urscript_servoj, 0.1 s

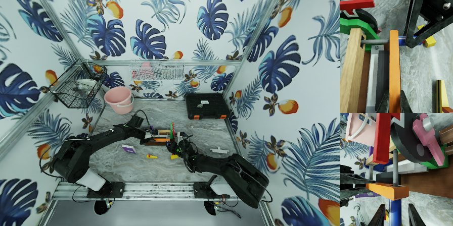R joints 42 81 18 36 -5 60, 256 -54 82, 59 67 -45, 6 -60 -80, 34. L joints -21 96 57 -24 36 57, 285 44 94, 5 -69 -72, -100 1 -8, 14. Camera -56 -61 808, 63 0 -78, 0 -100 0
servoj([0.7297, 1.4090, 0.3197, 0.6248, -0.0852, 1.0545]) # right
rq_move(163) # right
servoj([-0.3711, 1.6673, 1.0022, -0.4142, 0.6330, 0.9961]) # left
rq_move(216) # left

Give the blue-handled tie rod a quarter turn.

servoj([0.7299, 1.4111, 0.3208, 0.6348, -0.0853, 1.0517]) # right
rq_move(160) # right
rq_move(255) # left
